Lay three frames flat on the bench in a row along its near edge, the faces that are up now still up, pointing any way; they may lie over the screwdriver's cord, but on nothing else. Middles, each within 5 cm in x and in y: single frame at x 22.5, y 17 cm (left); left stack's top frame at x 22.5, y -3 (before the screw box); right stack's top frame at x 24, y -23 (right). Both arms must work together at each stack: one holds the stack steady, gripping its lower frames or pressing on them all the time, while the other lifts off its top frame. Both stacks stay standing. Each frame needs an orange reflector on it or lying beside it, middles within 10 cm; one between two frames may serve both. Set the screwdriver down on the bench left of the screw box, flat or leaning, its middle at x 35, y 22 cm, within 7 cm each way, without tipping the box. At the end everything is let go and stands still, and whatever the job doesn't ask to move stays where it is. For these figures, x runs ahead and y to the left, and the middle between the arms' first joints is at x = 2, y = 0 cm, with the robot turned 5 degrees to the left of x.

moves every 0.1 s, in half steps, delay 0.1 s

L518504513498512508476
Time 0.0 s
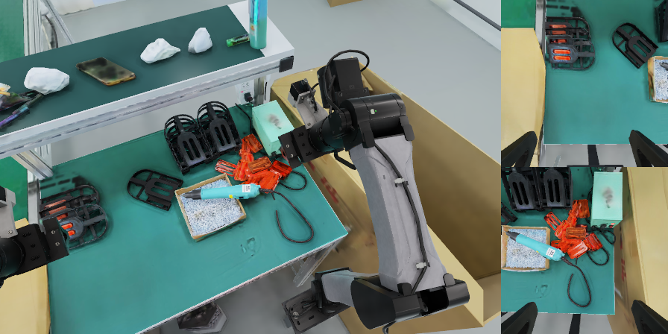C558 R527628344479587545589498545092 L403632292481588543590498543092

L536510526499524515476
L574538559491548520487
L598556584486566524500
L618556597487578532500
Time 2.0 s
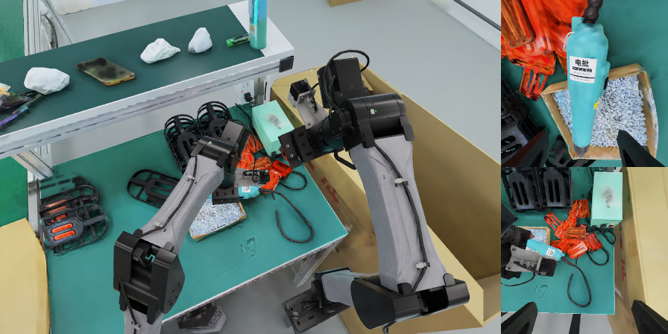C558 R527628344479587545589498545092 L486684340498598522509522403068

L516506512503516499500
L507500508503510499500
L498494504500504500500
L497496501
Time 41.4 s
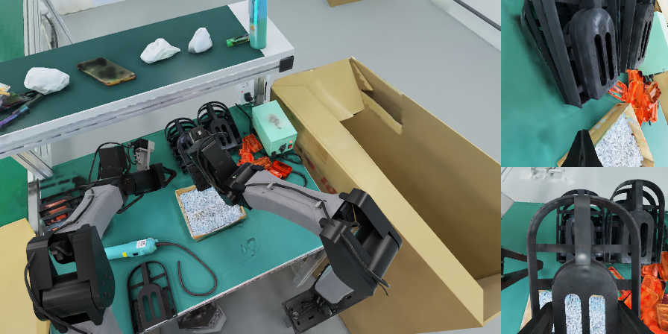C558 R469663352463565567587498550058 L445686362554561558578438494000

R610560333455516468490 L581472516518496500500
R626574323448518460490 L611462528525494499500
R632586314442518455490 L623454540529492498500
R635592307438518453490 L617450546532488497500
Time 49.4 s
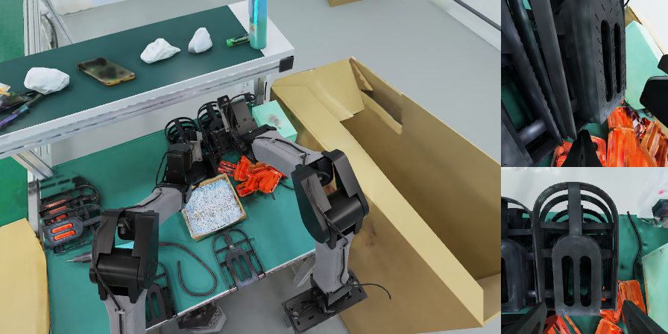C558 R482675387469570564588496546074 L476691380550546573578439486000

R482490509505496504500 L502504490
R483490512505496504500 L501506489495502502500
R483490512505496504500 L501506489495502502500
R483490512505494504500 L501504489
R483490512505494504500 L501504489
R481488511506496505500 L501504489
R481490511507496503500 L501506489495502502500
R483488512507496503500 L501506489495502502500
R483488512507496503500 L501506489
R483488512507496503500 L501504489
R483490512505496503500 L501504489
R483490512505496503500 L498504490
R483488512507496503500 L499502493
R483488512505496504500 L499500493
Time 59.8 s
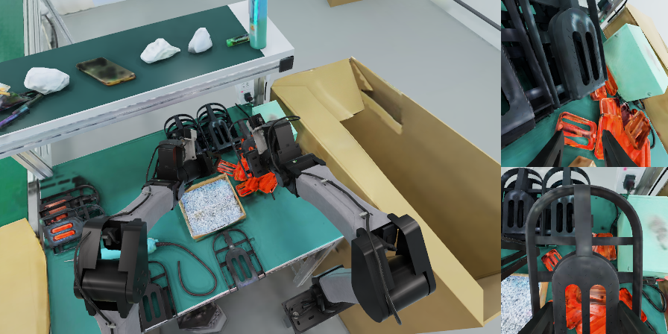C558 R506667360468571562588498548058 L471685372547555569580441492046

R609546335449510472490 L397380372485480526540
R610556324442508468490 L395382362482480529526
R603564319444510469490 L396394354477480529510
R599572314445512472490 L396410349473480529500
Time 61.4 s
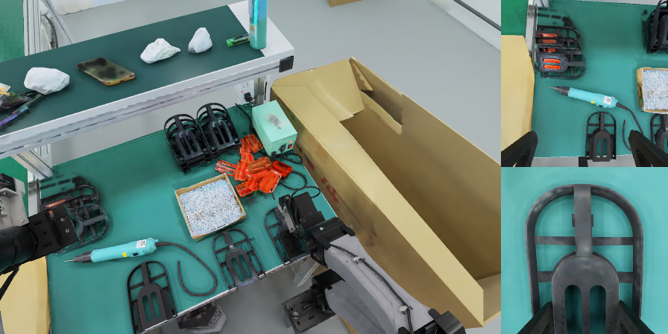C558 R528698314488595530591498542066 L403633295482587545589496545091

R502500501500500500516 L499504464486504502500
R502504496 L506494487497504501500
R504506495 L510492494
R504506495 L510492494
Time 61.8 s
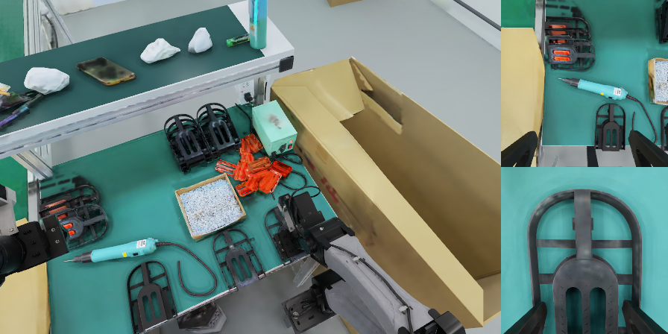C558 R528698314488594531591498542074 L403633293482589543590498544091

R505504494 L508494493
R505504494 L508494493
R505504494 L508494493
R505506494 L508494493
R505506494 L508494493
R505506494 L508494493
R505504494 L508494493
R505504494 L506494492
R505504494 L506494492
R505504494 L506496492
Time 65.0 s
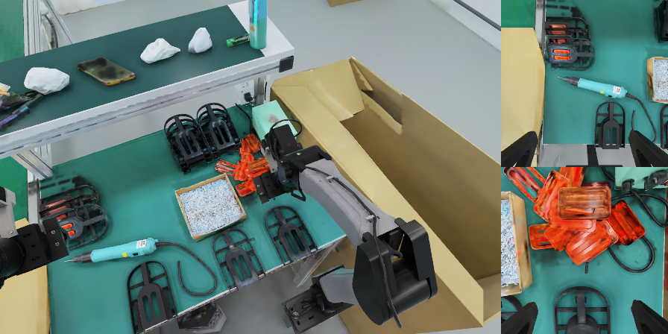C558 R514677351487593535591497541092 L403632292481588543590498543091

R460518627521504503500
R479534577513502501500
R490536550509502500500
R496516536511502501500
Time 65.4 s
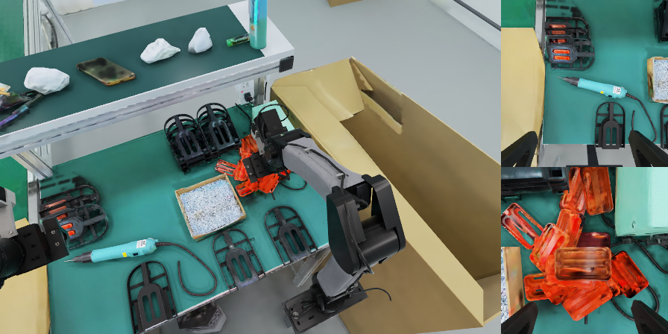C558 R509683363487592536592497540092 L403632292481588543590498543091

R498504528511502501500
R492496521510502502500
R486492516508500506500
R487492514506500505500
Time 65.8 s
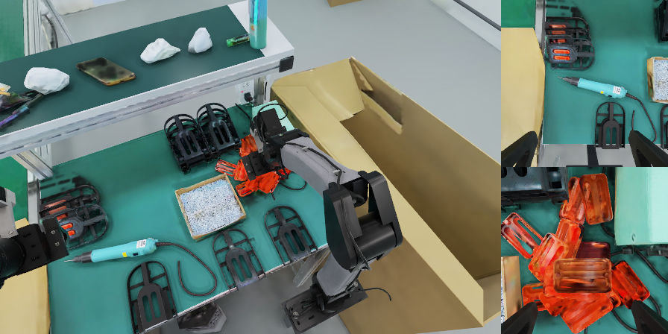C558 R508683365486591539592497540092 L403632292481588543590498543091

R490494513506500505500
R491494514505502503500
R491494514505502503500
R492494512505502503500
R492494512505502504500
R492494512505502504500
R492494512505502504500
R492494512505502503500
R492494512505502503500
R492494512505502503500
R492496512505502504500
R492496512505502504500
R493496510
R493496510
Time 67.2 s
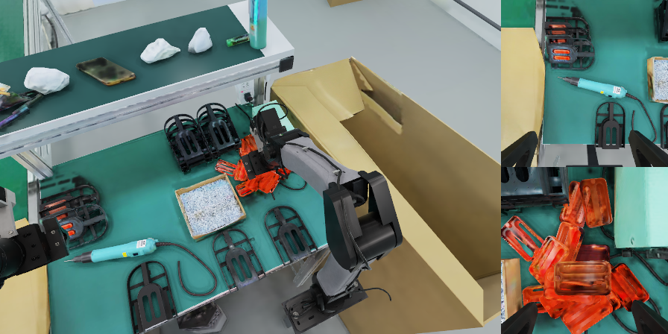C558 R508683366486590540592497540092 L403632292481588543590498543091

R494496508
R496496509
R496496509
R496496509
R494496508
R494496508
R494498508
R497498507
R497498507
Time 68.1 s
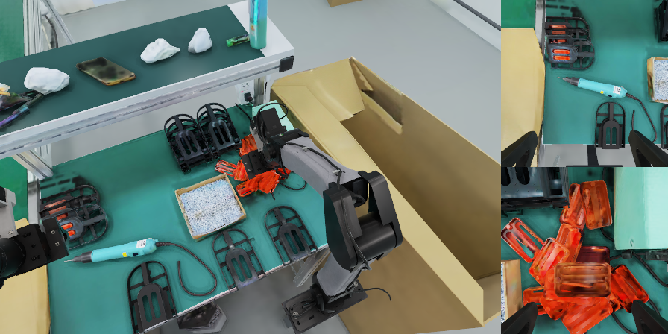C558 R508682366485590541592497540092 L403632292481588543590498543091

R497498507
R495498506
R496498505
R496498505
R497498505
R497498505
R497498505
R497498505
R494518513503498499500
R492538516502496496500
R490552517502496496500
R491560515
R492552512
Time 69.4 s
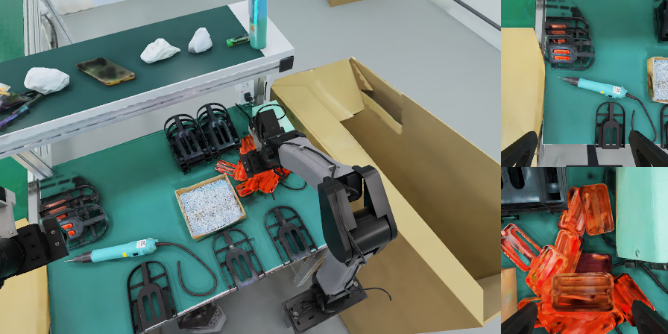C558 R507688369485590541592497540092 L403632292481588543590498543091

R492540512
R495526506
R496518503
R496508500500498500500
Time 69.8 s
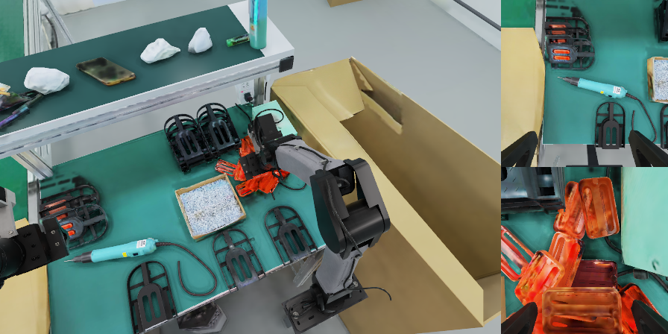C558 R506691371485589543592497540092 L403632292481588543590498543091

R496504500
R496506498
R496506498
R496506498
R496506498
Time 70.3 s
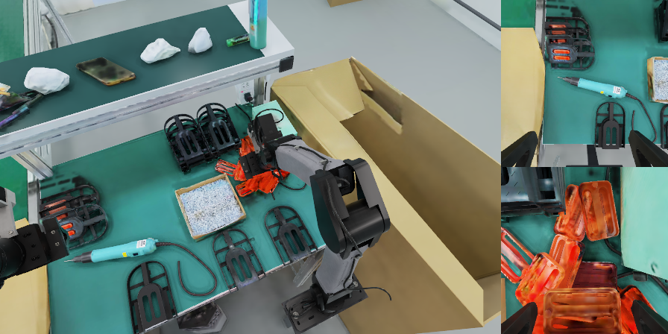C558 R506691371485589543592497540092 L403632292481588543590498543091

R496504498
R496504498
hold
hold
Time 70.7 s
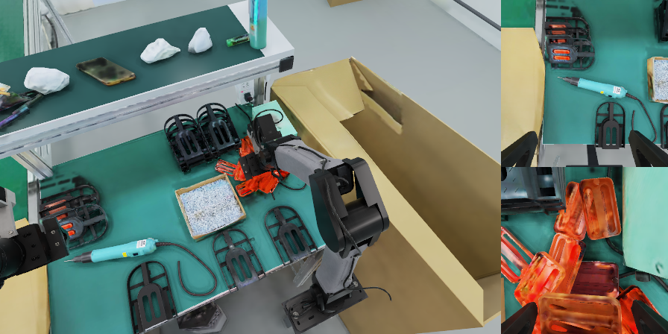C558 R506692371485589542592497540092 L403632292481588543590498543091

hold
R498500499499500502460
R498500499499500502460
R504500500498502499460
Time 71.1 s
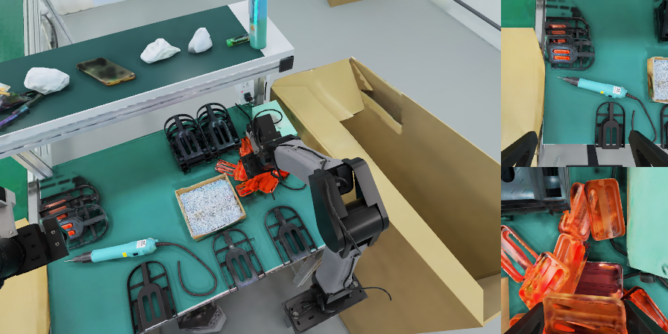C558 R504691370482589542591498542067 L403632292481588543590498543091

R510500502499502497460
R510500502499502497460
R510500502499502497460
R511464496499504497490
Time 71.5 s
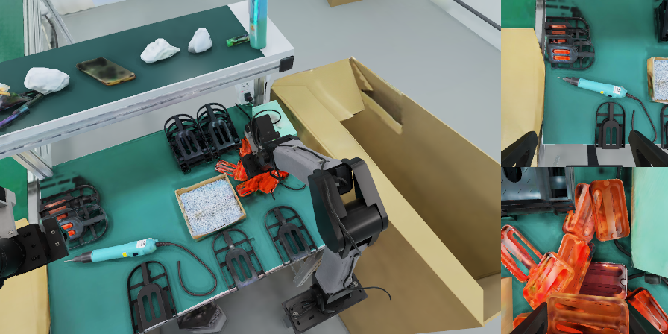C558 R504692370482589541591498542067 L403632292481588543590498543091

R513428491502506496490
R517426459498504495490
R522430426498504495490
R521444422497504496490
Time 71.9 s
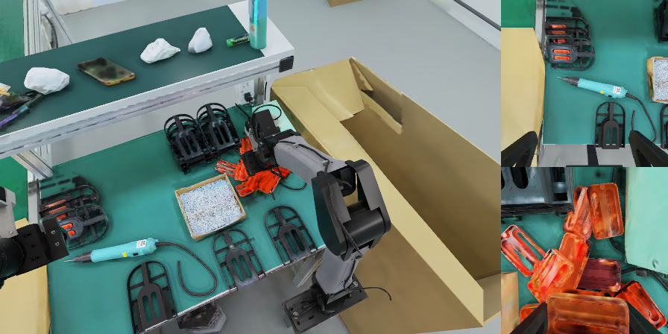C558 R505684367484590541591497541067 L403632292481588543590498543091

R518466429497504496490
R519492451495506496490
R518504466494506495490
R510502487499504497490
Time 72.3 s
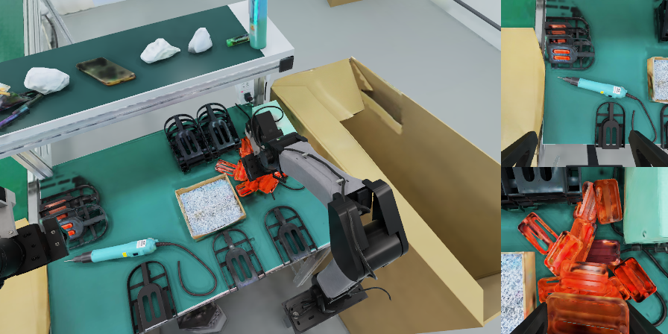C558 R505680361484590540591497541067 L403632292481588543590498543091

R500498504504502502490
R500498504
R500498504
R500498504
R501498503
R501498503
R501498503
R501498503
R501498503
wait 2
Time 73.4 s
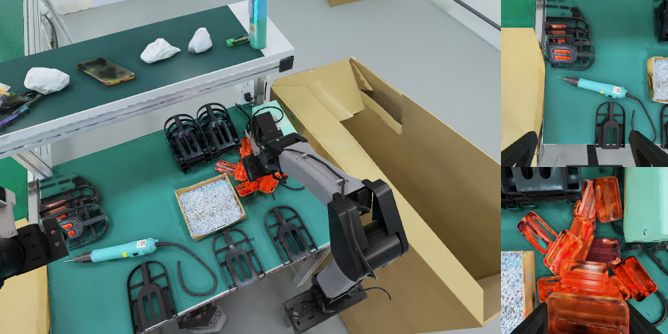C558 R505680361484590541591497541067 L403632292481588543590498543091

hold
hold
R503496499
R502496501
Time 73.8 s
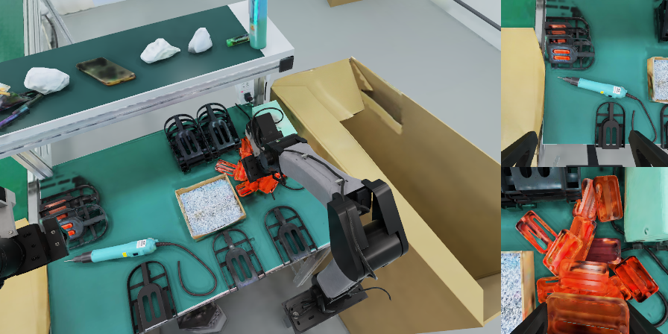C558 R505681361484590541591498541067 L403632292481588543590498543091

R502494501
R507494477497488501490
R512494451493474501490
R506488421493446501490
R501480403494426504490
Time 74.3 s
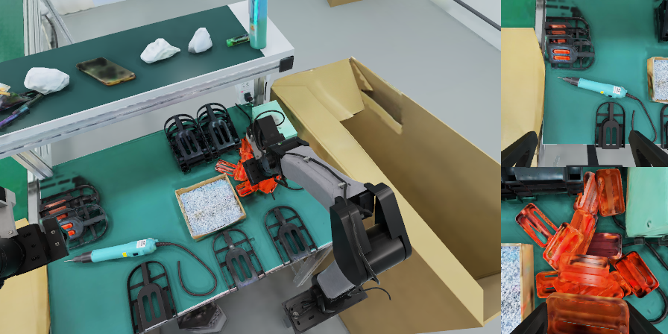C558 R507680356480590539586497551067 L403632292481588543590498543091

R494480387493408506490
R490486376490396506490
R490494367490390506490
R490502362488388507490
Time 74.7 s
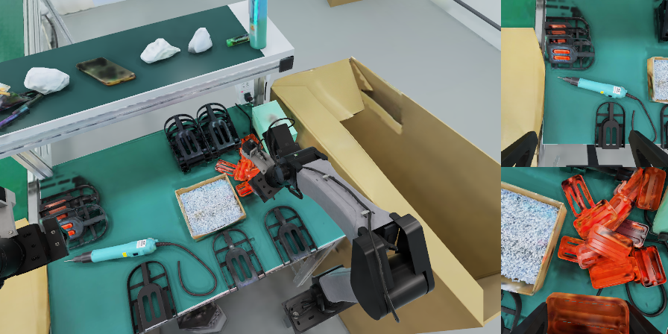C558 R507677343467590529561497579067 L403632292481588543590498543091

R490510356488388507490
R491512354487386509490
R491520350486386511490
R492522348485384513490
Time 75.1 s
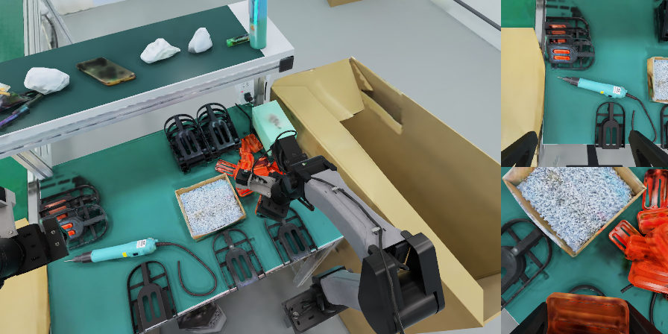C558 R506680327458590508515498599067 L403632292481588543590498543091

R494530358481388513490
R498534369477390511490
R492554399483422512490
R490578422488452512490
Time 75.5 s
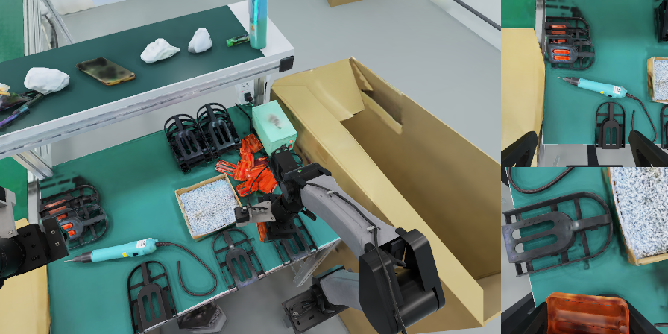C558 R506689310461590482465503594067 L403632292481588543590498543091

R491574445490474513490
R484560473494486513490
R480538491496490514490
R481528489494492513490
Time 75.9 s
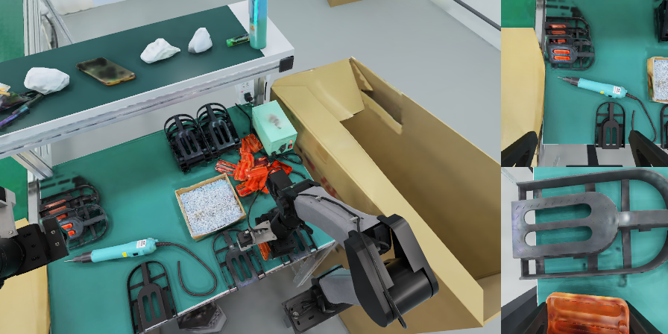C558 R506699307461590480459503591067 L403632292481588543590498543091

R485514484492494512490
R487504481489494510490
R490498493497494507523
R495498506503494504523
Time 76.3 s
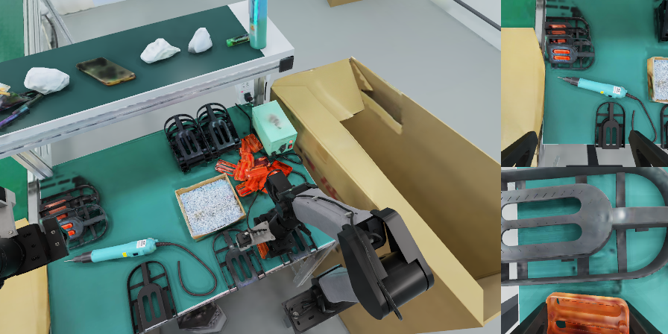C558 R505701309460590483459499591068 L403632292481588543590498543091

R496498503501494503520
R499498497499494502500
R500498491496494500500
R500498491496494500500
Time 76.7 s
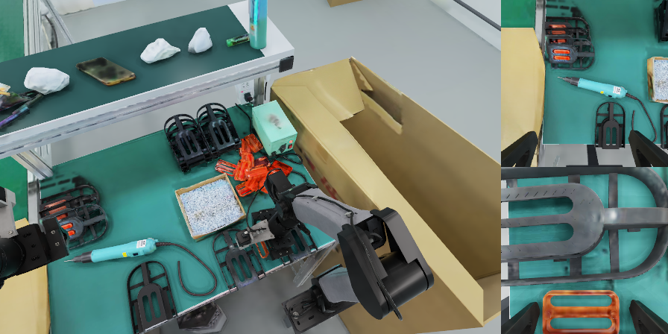C558 R505701310459590485459497591088 L403632292481588543590498543091

R500498491496494500500
R500498491496494500500
R500498491496494500500
R500498491496494500500
R500498491496494500500
R500498491496494500500
R501498494496494500500
R501498494
R501498494
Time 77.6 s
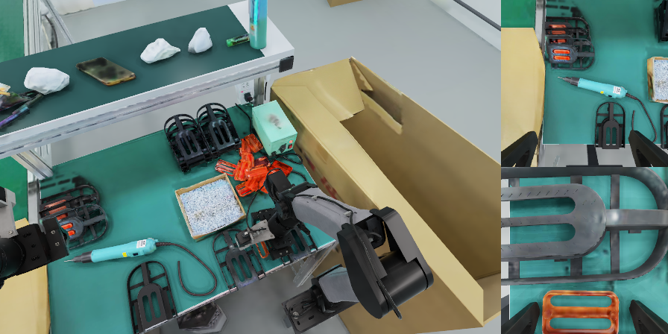C558 R505701310459590484456496590088 L403632292481588543590498543091

R502498492
R502498492
R498466486492506503500
R495432478489512506500
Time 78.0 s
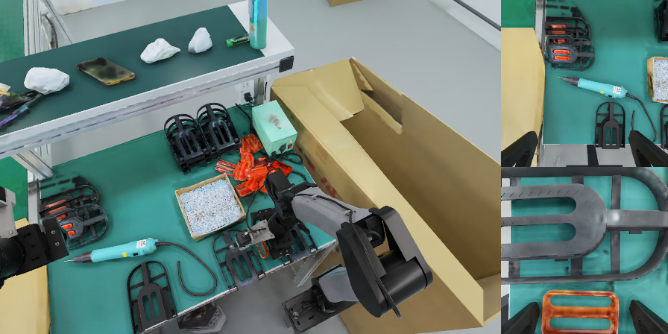C558 R505701310459590483456497590088 L403632292481588543590498543091

R501392498492526503500
R509364519494538499500
R506388545495562502500
R503426559496582505500
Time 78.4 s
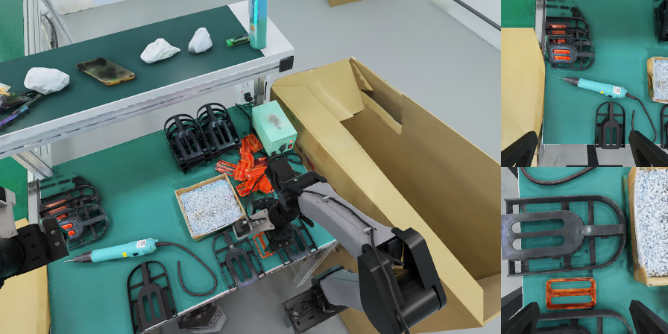C558 R503682316454589494467490594088 L403632292481588543590498543091

R505472569488596501500
R504486590487604500500
R501482615494610504500
R500474632499612506500
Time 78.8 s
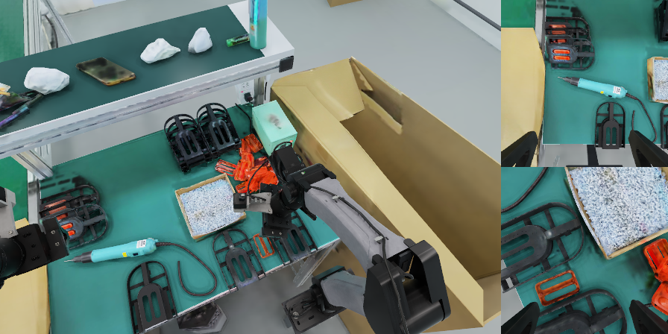C558 R504681325457590507509497600088 L403632292481588543590498543091

R495468633506612507500
R491464631507610508500
R493468623507612508500
R495470615509612509500
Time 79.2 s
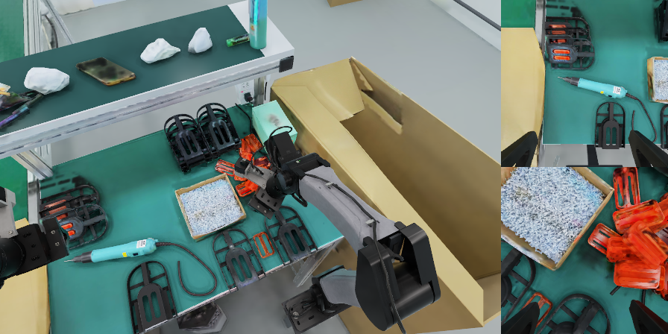C558 R505678341467591526555496584088 L403632292481588543590498543091

R497478614509604509500
R499482619511598510500
R496502615511582510500
R493520605514570509500
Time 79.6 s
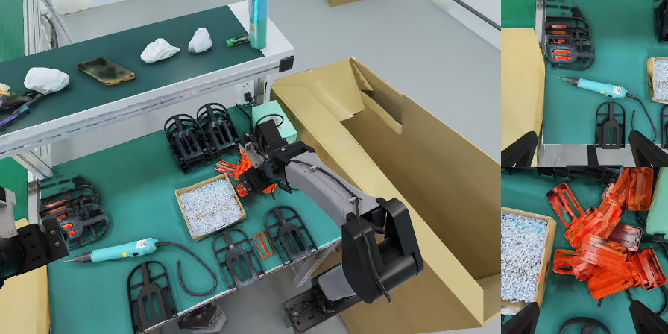C558 R504679355481591537585496553088 L403632292481588543590498543091

R491522580514552509500
R491512562514540507500
R490490550516528508500
R491480542516520508500
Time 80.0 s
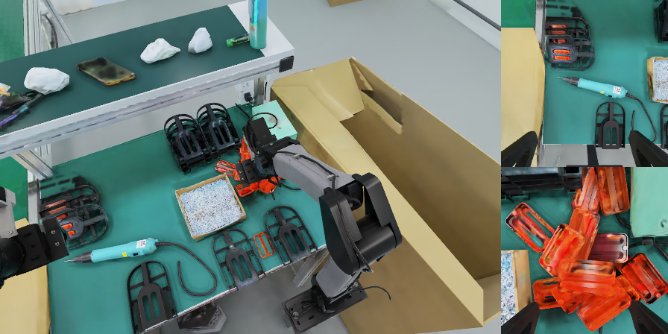C558 R504686361489591540593495537088 L403632292481588543590498543091

R494486526510514507500
R499496511504510506500
R500496509504508506500
R500496509505508504500
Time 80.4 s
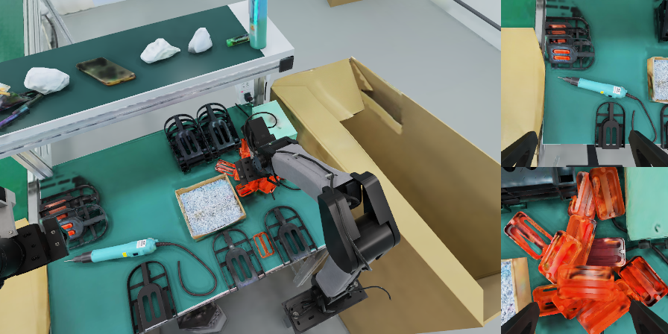C558 R504685362489590541594496535088 L403632292481588543590498543091

R500496509505508504500
R500496509504508506500
R500496509504508506500
R499496511505508504500
R498496508505508504500
R500496509504508506500
R500496509504508506500
R499496511505508504500
R498496508505508504500
R500496509504508506500
R499496511504508506500
R499512517503510508500
R497528525504514511500
R495542529505510509500
R496550527504506506500
R498542523504504506500
R497530525506506507500
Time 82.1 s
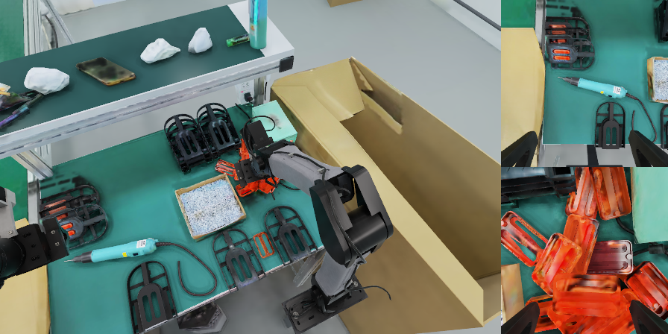C558 R503692364489591540594496534088 L403632292481588543590498543091

R499516522507506508500
R499510517506504507500
R500506513504504506460
R501506512504504506460
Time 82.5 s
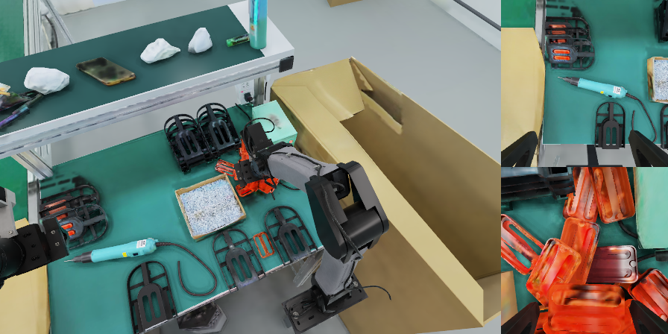C558 R503693365489590542594496534070 L403632292481588543590498543091

R502506510504504506460
R502506510502504505460
R502508510502504505460
R502506510502504505460
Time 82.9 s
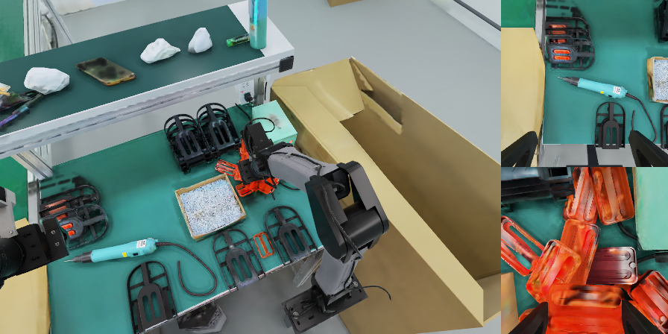C558 R503693365488590542594496534068 L403632292481588543590498543091

R496466503503506508490
R491426496505506509490
R503420466503508504490
R515418441504510500490
R513434440504510500490
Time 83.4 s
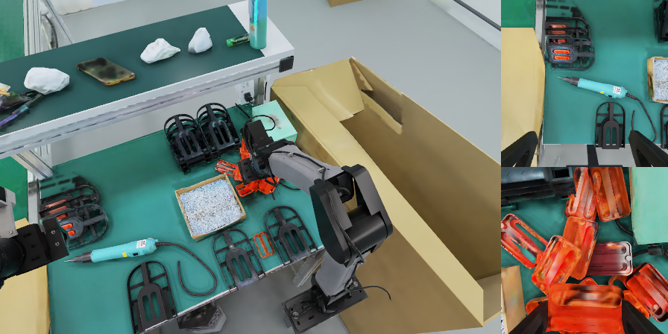C558 R503686362488590542594497534068 L403632292481588543590498543091

R517464446501510498490
R520492467497512496490
R520504481497512496490
R508502497500508500490
